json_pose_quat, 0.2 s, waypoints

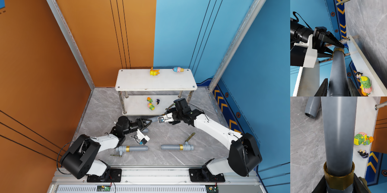R 327 -88 155, 47 45 -76, 77 22 60, 41. L 269 31 173, 37 -92 -14, 16 21 -96, 33. Camera -124 53 893, 65 1 -76, 0 -100 -1
{"right": {"position": [0.327, -0.088, 0.155], "rotation": [0.072, 0.524, 0.779, 0.338], "gripper": 0.041}, "left": {"position": [0.269, 0.031, 0.173], "rotation": [0.199, -0.056, 0.752, -0.626], "gripper": 0.033}}

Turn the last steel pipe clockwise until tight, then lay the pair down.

{"right": {"position": [0.326, -0.096, 0.149], "rotation": [0.069, 0.531, 0.778, 0.327], "gripper": 0.000}, "left": {"position": [0.272, 0.032, 0.167], "rotation": [0.241, -0.029, 0.763, -0.600]}}
